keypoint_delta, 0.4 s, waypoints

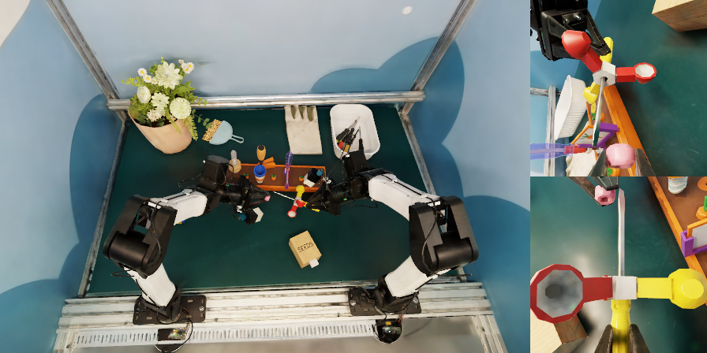R 149 841 378, -76 65 -1, 22 28 93, 15. L 3 829 397, 90 42 10, -33 83 -46, 19. Camera 935, 1 87 49, 100 -1 0

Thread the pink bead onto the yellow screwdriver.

R500510490504501494496496466 L500501500509481507496512489
